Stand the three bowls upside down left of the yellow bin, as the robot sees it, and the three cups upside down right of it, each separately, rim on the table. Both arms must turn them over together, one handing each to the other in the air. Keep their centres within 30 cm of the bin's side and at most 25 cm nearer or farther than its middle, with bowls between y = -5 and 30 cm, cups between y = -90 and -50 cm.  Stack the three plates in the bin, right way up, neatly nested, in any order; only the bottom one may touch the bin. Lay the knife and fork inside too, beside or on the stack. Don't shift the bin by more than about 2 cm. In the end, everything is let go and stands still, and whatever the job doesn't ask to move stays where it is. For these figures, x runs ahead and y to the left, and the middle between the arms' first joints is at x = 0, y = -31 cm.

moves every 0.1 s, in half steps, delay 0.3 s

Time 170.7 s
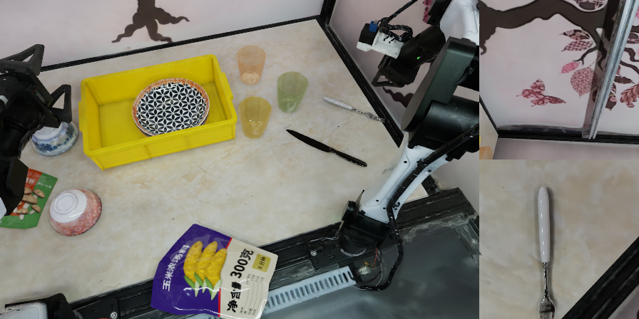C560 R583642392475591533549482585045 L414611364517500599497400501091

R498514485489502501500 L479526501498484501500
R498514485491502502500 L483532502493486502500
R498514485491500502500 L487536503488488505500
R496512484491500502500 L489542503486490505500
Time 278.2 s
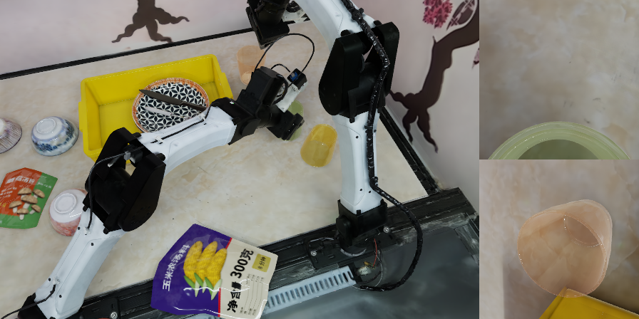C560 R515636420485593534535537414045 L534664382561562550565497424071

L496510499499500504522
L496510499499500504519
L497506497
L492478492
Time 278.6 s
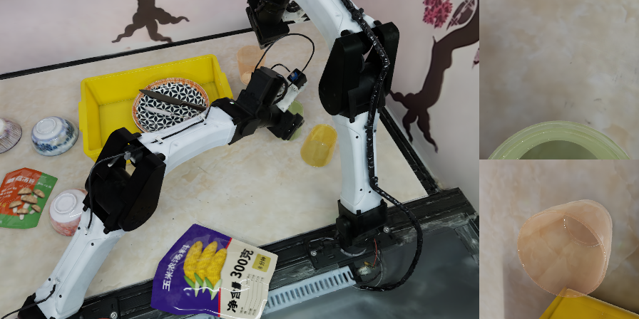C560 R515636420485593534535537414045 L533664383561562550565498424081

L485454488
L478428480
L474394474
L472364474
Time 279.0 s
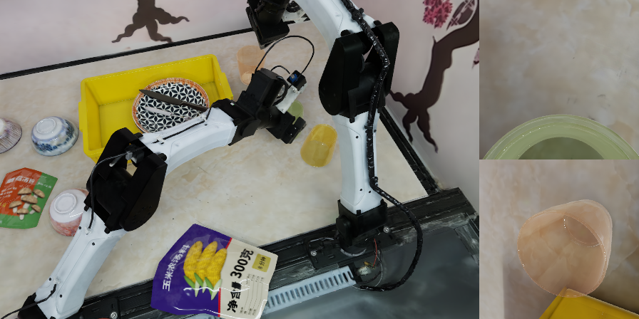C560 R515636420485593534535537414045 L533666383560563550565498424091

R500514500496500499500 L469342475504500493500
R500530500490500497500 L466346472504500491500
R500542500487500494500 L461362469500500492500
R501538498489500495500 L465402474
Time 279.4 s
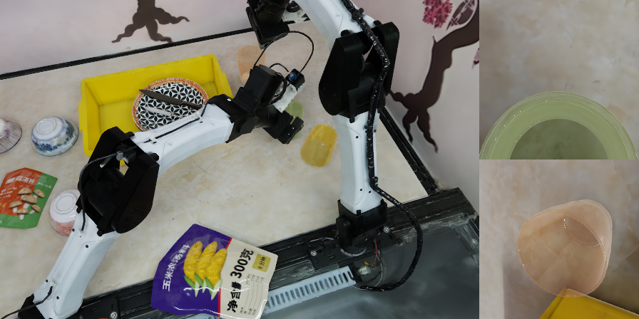C560 R515636420485593534535537414045 L531660380558565549565498424091

R502552494483500493500 L453412473493494488500
R500562494479500492500 L440416470489490479500
R500570494477500492500 L436410469488488474500
R501582490476498489500 L434390474492486461500
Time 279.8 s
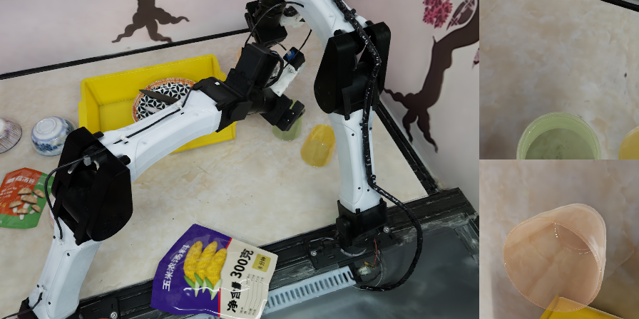C560 R514641420487595529536532412045 L528644378560562551566499425091

R502582486476498489500 L439380482495482449500
R501574488477498492500 L435394479493480442500
R503572490479500492500 L439402482493480440500
R503548488485500494500 L442406485494480438500
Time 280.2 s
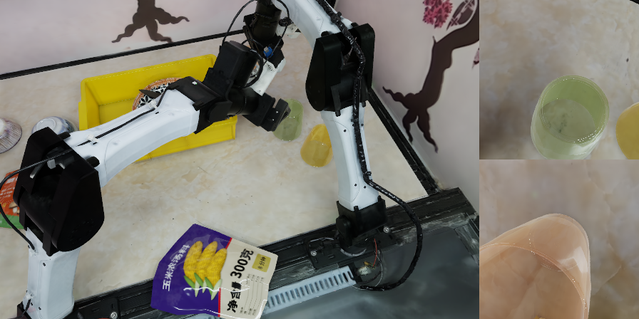C560 R514652421491598520537522410045 L517641373560562550571488431091

R506526487490500497500 L446406486496480437500
R503506488 L446404484496480437500
R503502488 L444402483496480437500
R503502488 L444402485498482437500
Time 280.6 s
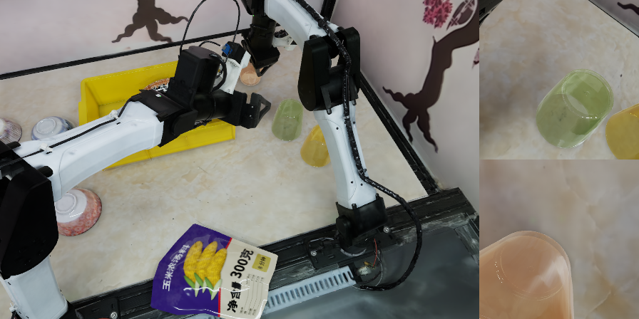C560 R514662420494599512538513408045 L505638370565553555575467443091

R503502488 L442404485498482437500
R503502488 L441408482498482437500
R503502488 L441410480497482439500
R503500490 L439410480497482439500
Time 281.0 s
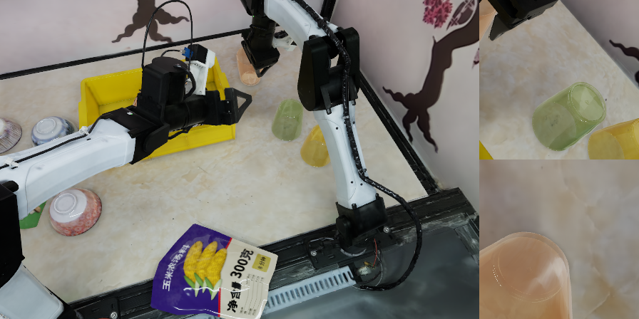C560 R514662420494599512538513408045 L495634368568541561572446456091

R502494494 L439412482497482439500
R501490498 L437414481497482441500
R500488500 L437418479497482441500
R498488499 L436420477497482441500
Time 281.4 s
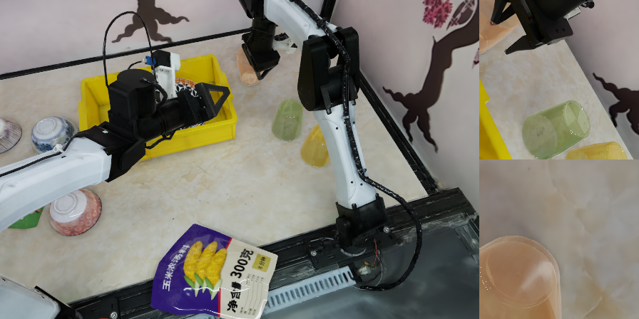C560 R515664419495599509538511408045 L484631366567529568562428470091

R498488499 L434422476497480441500
R498488499 L433424478496480443500
R498488499 L431426480498478444500
R500488500 L428428481498478446500
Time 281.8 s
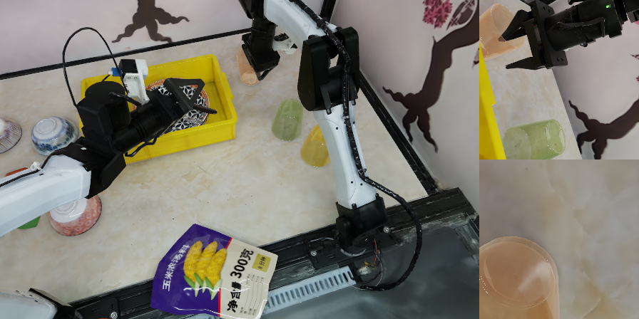C560 R515664419495599509538510408045 L474627364564518575546413482091

R498488499 L430434482497480448500
R500488500 L446440486501484459500
R500488500 L456446486501486463500
R500488500 L462452486502488469500
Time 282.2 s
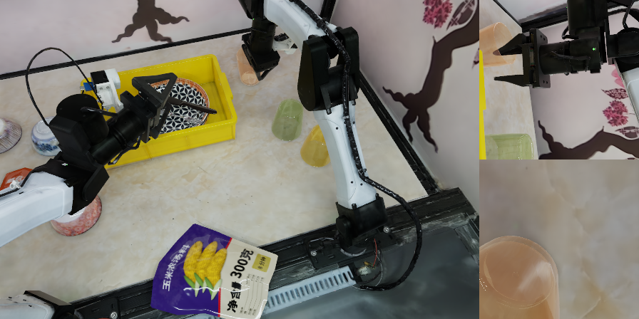C560 R515664419495599509538510408045 L465623361557509581526404492091

R500488500 L463456484501490471500
R500488500 L464454486503490474500
R500488500 L473458487505492481500
R500490500 L476460488505494483500
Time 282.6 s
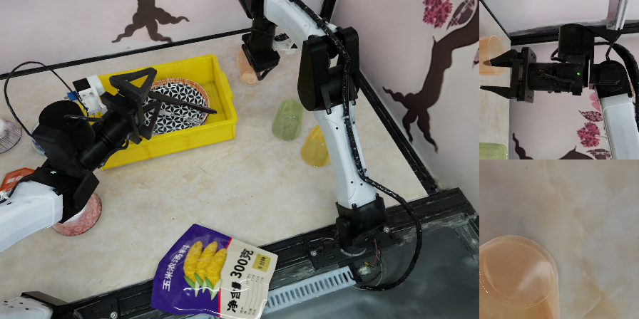C560 R514664419495599509538510408045 L459621360552504585511401498091

R500492500 L474462487505494483500
R500496500 L473462487505494483500
L473464487505492483500
L478466488506494487500
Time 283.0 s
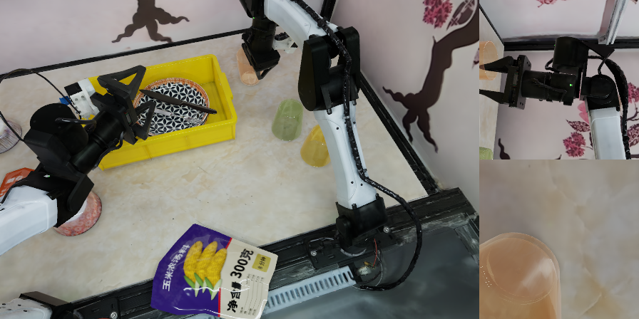C560 R514663419494599510538511408045 L456619360549502587504400500091

L485468488507496489500
L488468491508498492500
L490468489508498494500
L490466489510500494500
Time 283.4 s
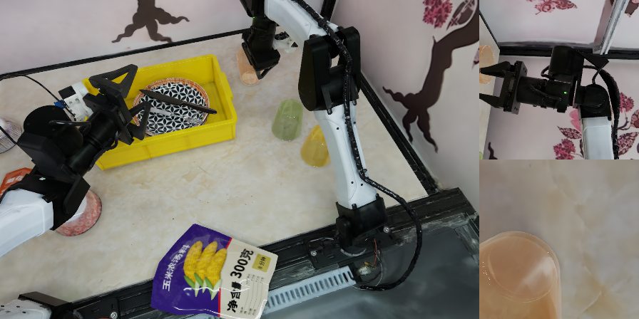C560 R514663419494599510538511408045 L454618359546501589498400502091

L490468489509500496500
L490468489509500496500
L492468490509500496500
L493468488509500496500
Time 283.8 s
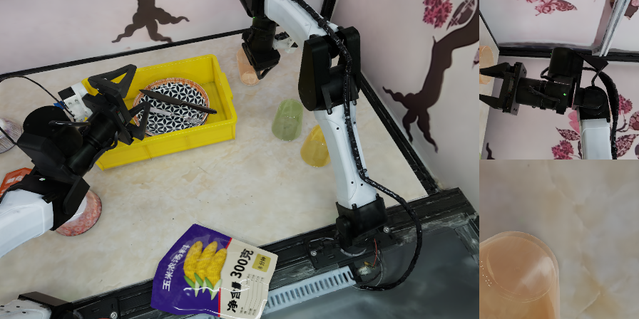C560 R514663419494599510538511408045 L453618359545501589497400503091

L493468488509500496500
L493468488509500496500
L495468488509500496500
L495468488509500496500
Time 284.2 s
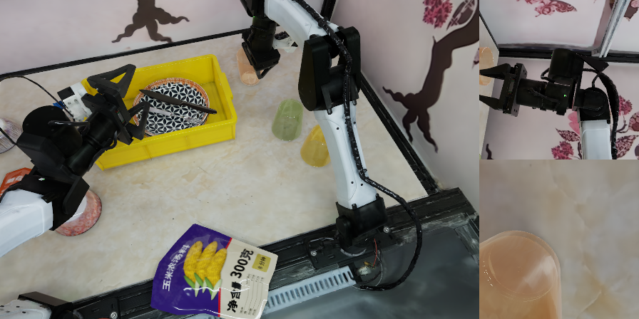C560 R514663419494599510538511408045 L453618359545501589497400503091

L494472490507500496500
L495478495505500497500
L495482495
L495482495
L495482495
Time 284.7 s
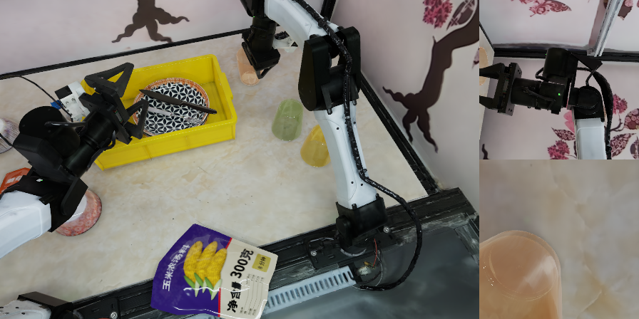C560 R514663419494599510538511408045 L453617359545499589497400501091

L495482495
L495482495
L497482495
L499488496
L501494498
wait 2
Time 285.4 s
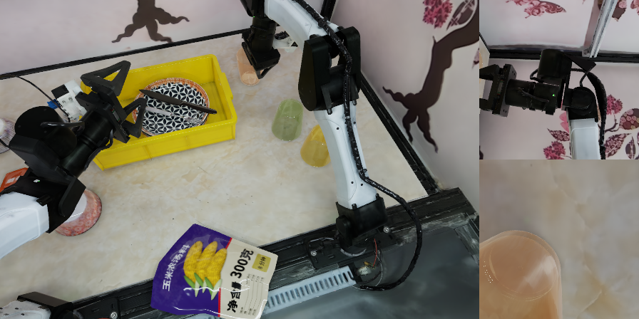C560 R514663419494599510538511408045 L452615358545497589496400499091

R500502500500500500460
R500502500500500500460
R500502500498500499476
R500502500500500500495
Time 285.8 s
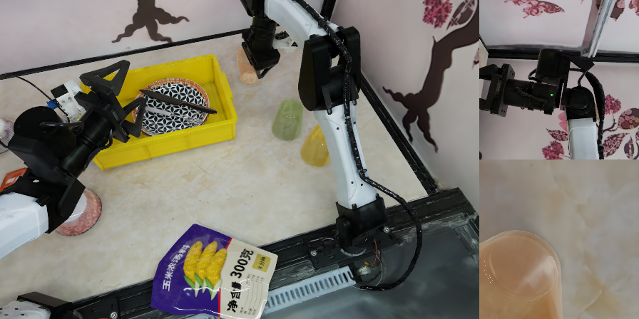C560 R514662419494599510538511408035 L452614358545497589496400499091

hold
R501508498
R502508499
R502508499
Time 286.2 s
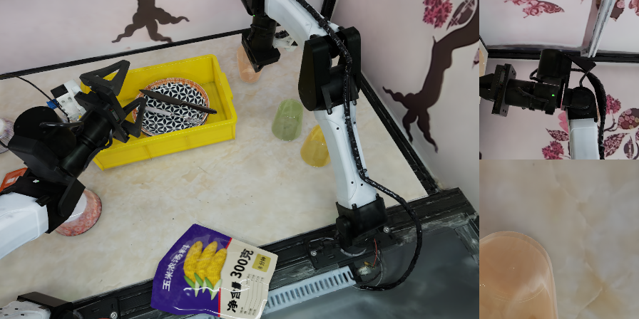C560 R514662419494599510538512408004 L452614358545497589495400499091

R502508499
R502508499
R502508499
R502508499
R500506500
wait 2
R502474499506500502496
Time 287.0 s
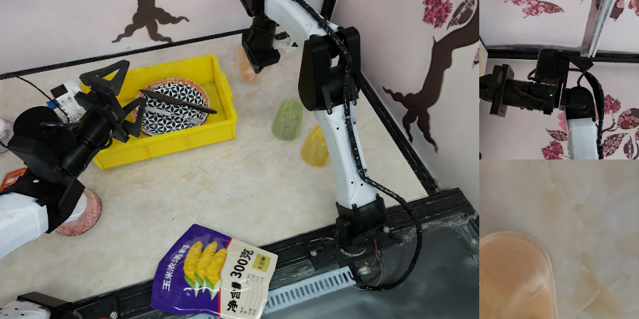C560 R514663419494599509538511408004 L452614358545497589495400499091

R505450495511500505496
R511406490523500508496
R512366493534500513496
R514336495541500517496
R513328499545500518496
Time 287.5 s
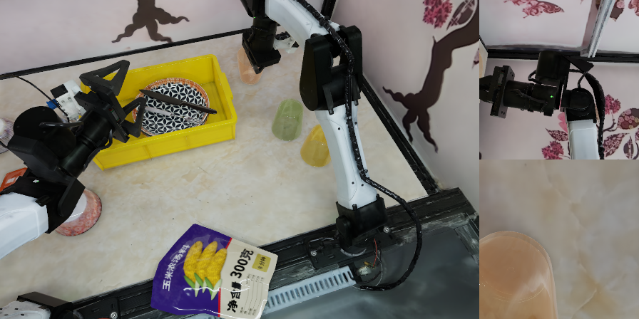C560 R515661418494599510538512408004 L452614358545497589495400499091

R503360482543494524496
R494394467540488529496
R479436453534480534496
R463448459539476539496
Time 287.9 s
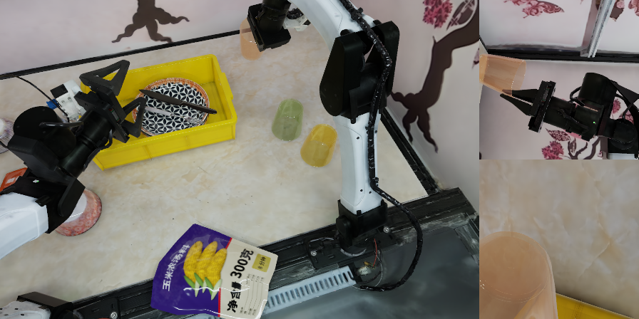C560 R516637415485595529536532412004 L452614358545497589495400499091

R450458462540472544496
R444460462542470546496
R439456463544466547496
R436452460545464547496
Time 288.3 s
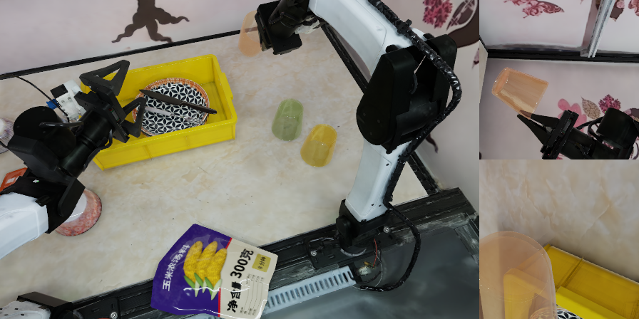C560 R516629402470588538535547419004 L452614358545497589495400499091

R431448457547462548496
R432444453547460548496
R432442451547458548496
R433440449548458546496
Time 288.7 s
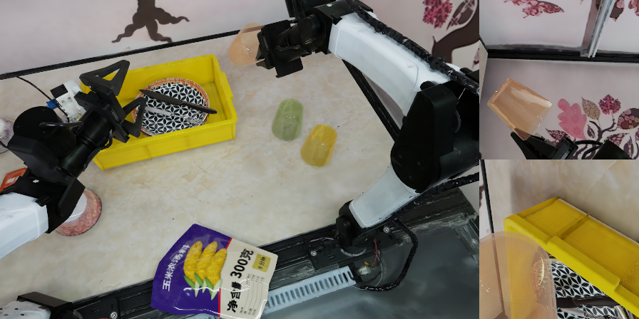C560 R512630391450575543534563430004 L452614358545497589495400499091

R434440445548456544496
R435440441548456544496
R439438440548456544496
R442438437548456544496
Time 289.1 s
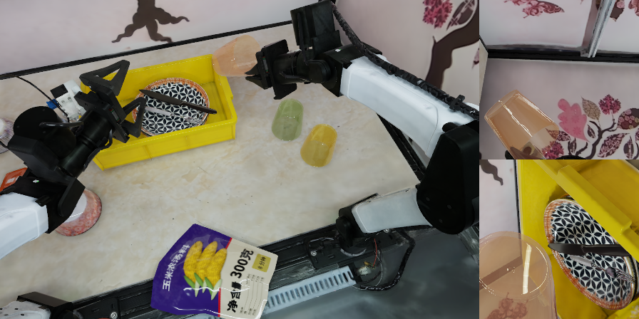C560 R505629380430558542530577444004 L452614358545497589495400499091

R443436433549454542496
R446436430549454542496
R449434428549454542496
R452436431547458541496
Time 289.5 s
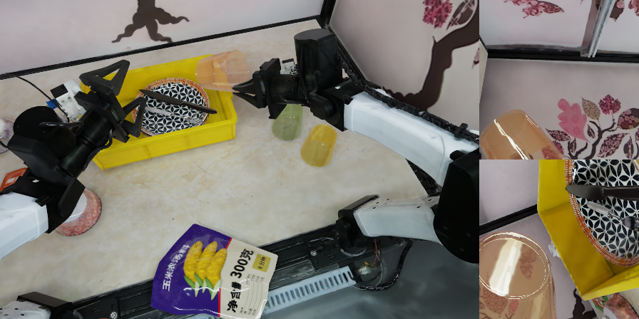C560 R498628369414539534525588460004 L452614358545497589495400499091

R464438447541466534496
R471440455537472531496
R475446462534476528496
R477458461531478525496
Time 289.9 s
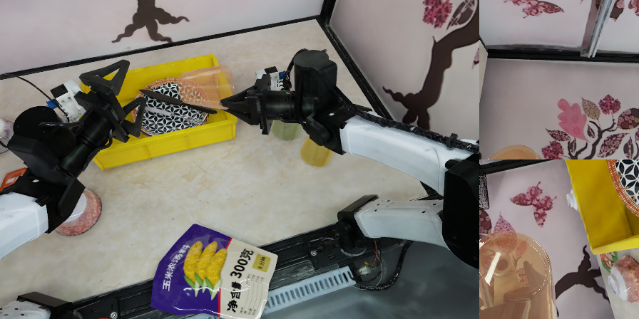C560 R491626358404522520517596477004 L452614358545497589495400499091

R478464465525480521496
R484470475522484518496
R485472479519486515496
R486476482519488515496
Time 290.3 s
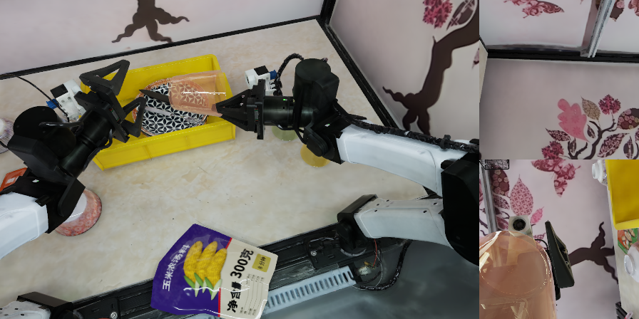C560 R488622352401511511510599489004 L452614358545497589495400499091

R487478480517488513496
R487482480517488513496
R488482482515490512496
R491484487513492512496
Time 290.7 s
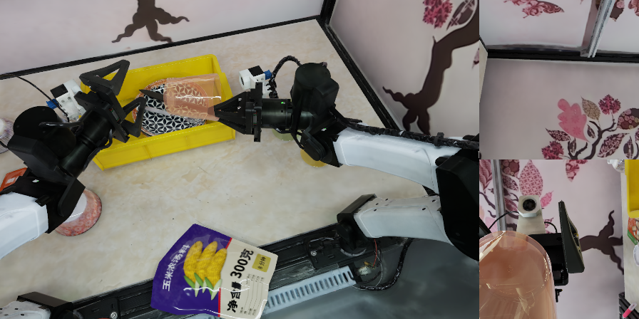C560 R486620349400506505506600495004 L452614358545497589495400499091

R493484494512494509496
R495484497510496509496
R494484498511496507496
R494486498509498506496
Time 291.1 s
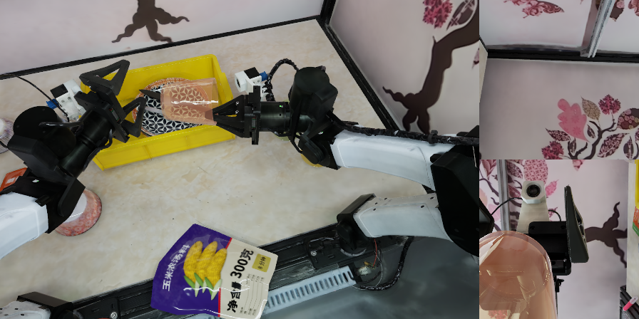C560 R485620346400503502503600498004 L452614358545497589495400499091

R494486498509498506496
R494486500509498506496
R494486498509498506496
R494486498509498506496
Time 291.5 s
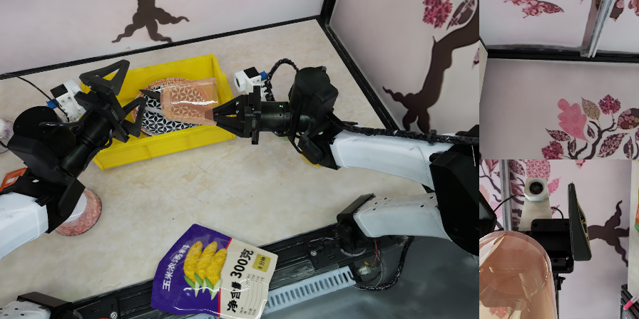C560 R485620346400502501502600498004 L452614358545497589495400499091

R496486501509498506496
R496488499509498506496
R496488499509498506496
R496488501509498506496
R496488501509498506496
R496488501509498506496
R496488501509498506496
R496488501509498506496
R496488501507498506496
R496490501507498506496
R496488501507500506496
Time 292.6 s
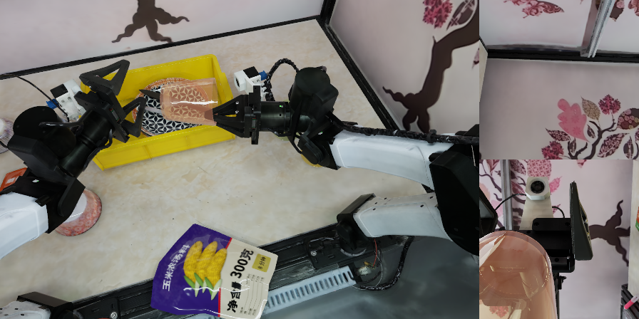C560 R485619346400502501502600499004 L452614358545497589495400499091

R496490501509500504496
R496490501509500504496
R496490501509498504496
R496490501509498504496
R496488501509498504496
R495498503504500501496 L519500492500506500500
R495506505501502498496 L537500485500510500500
R495506505 L562500475500518500500
R495502505 L577502467500522500500
R495498505 L559502474500518500500
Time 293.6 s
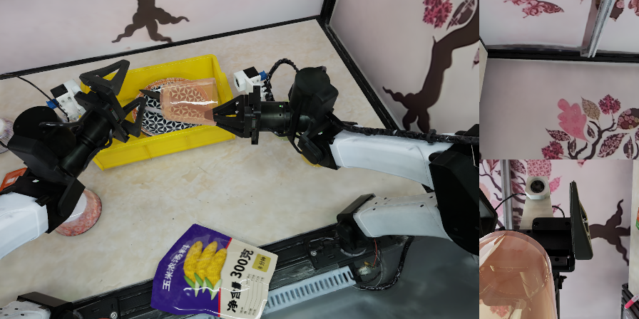C560 R485620346400502500502600498004 L453614358545497589495400499091

R495496505 L550502476500516500500
R495494505505500503496 L543502476500514500500
R495494505505500503496 L543502476500514500500
R495494505505500503496 L543502476500512500500
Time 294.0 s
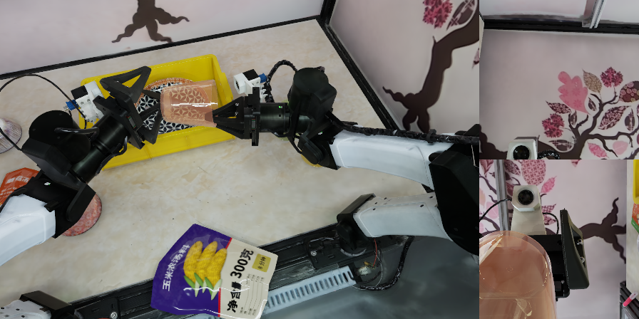C560 R485621346400504500504600496004 L463614354554497584495400499091

R495494505505500503496 L529502483500508500500
R495494505505500503496 L524502486500506500500
R495492503507500504496 L518500488500506500500
R498488501507500504496 L520502489
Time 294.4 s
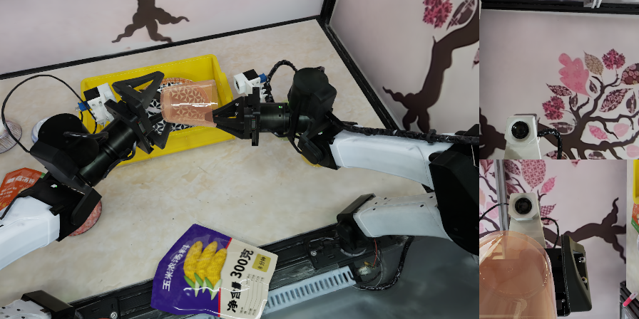C560 R485621346400504500504600496004 L469614351560497580495400500091

R498486499507500504496 L520502489500506500500
R498488499505500503496 L522502487500506500500
R498488499505500503496 L520502487
R498490499505500503496 L515502490500504500500
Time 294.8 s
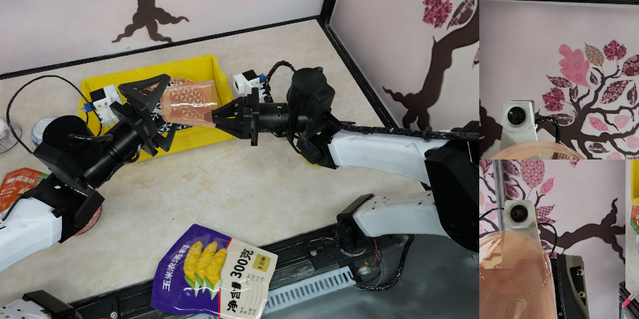C560 R485622346400504500504600496004 L472614349562497579495400500091

R498490499505500503496 L510500494
R498490501505500503496 L505502497
R498492501
R498492501
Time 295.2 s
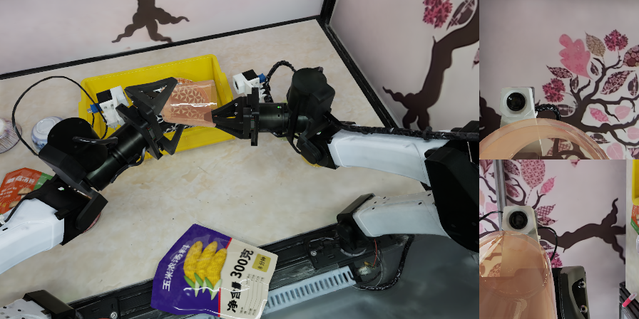C560 R485621346400504500504600496004 L474614347564497577495400500091

R500492500
R500492500
R500492500
R500492500
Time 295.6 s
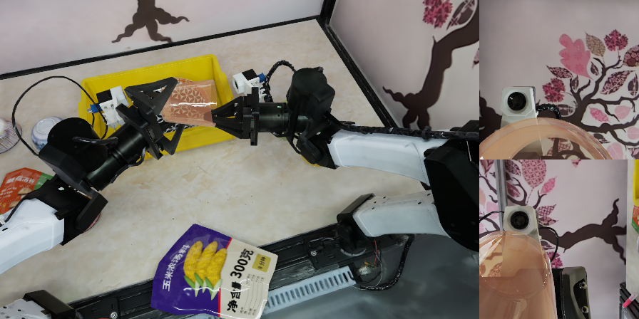C560 R485621346400504500504600497004 L474614347564497577495400500091

R500492500
R500492500
R500492500
R500494500
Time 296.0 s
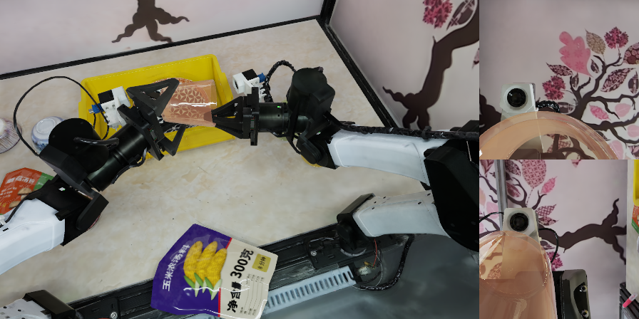C560 R485621346400503500503600497004 L475614347565497576495400500091

R500496500
R500496500
hold
hold
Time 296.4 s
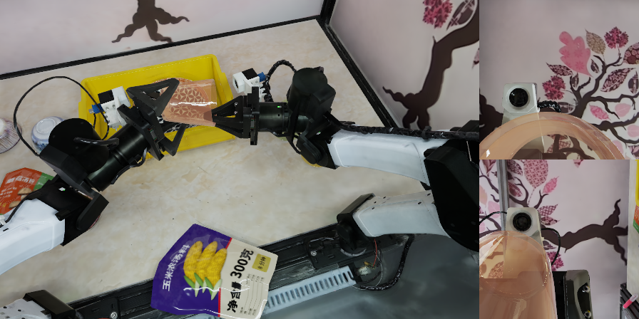C560 R485621346400503500503600497004 L475614347565497576495400500091

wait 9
L498500499500500500460
L498502499500500500460
L498498499501500498460
L498498499502500499460
L498498499502500499460
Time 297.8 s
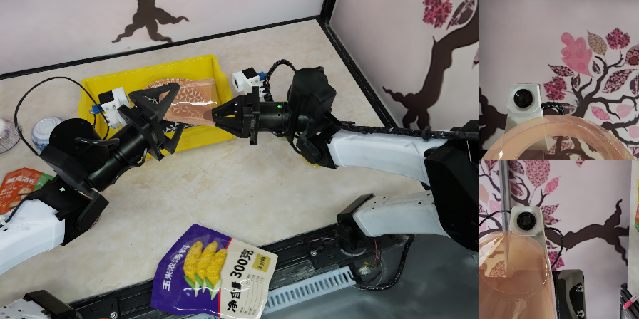C560 R485620346400502500502600498004 L475615347565498576496400501072

L498498499501500498460
hold
hold
hold
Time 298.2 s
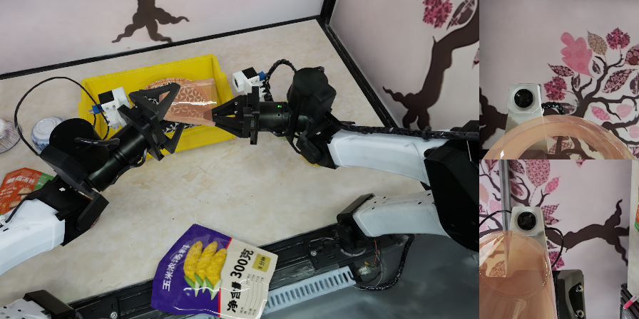C560 R485620346400502500502600498004 L475615347565498576496400501072

hold
R500500500500502500524
R500500500500502500524
R500500500498502499518
R499504502
R524506502
R549506501497500497500
R574504511497506497540 L506502502503502505490
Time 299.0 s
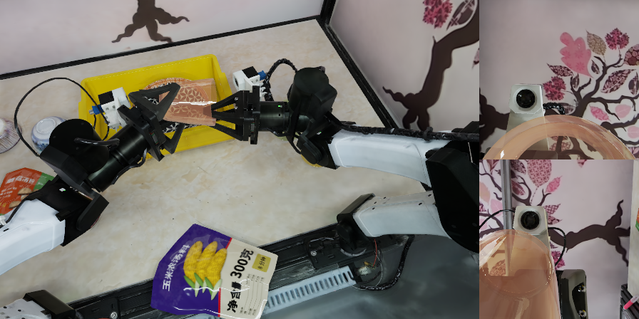C560 R485620346400502500502600499027 L475614347565497576495400501072

R582514518491512496540 L512504501505504512490
R575524520487512493533 L516506502507506514490
R569528529481516493513 L524510504509508521490
R567526536479520492507 L531514506510510525490
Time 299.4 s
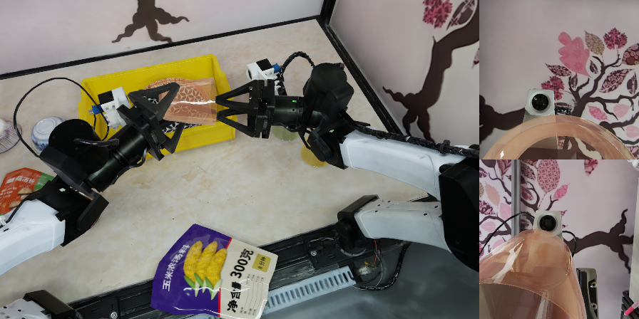C560 R493615349400499505499600504056 L475614347565497576495400500072

R567524545477524494500 L538514506513512530490
R546524529478516496500 L533506507510512525490
R545518533480516497500 L534504505512512526490
R551512540480520499500 L536508505511514530490
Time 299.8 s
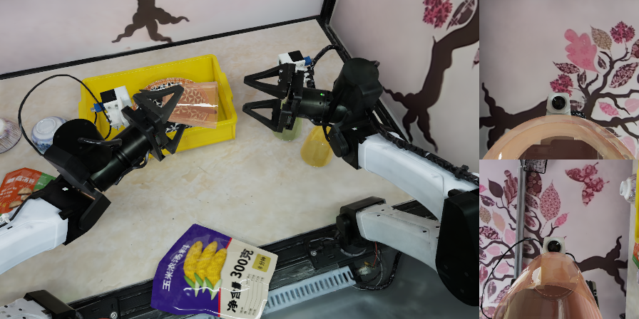C560 R505614355402500518501600503079 L476616347566499575502400496072

R565504552482526499500 L542514507512514534490
R548500539485520500500 L536514505507512529490
R546496537485520500500 L536516505509512529490
R551498540484522500500 L536518505508514531490
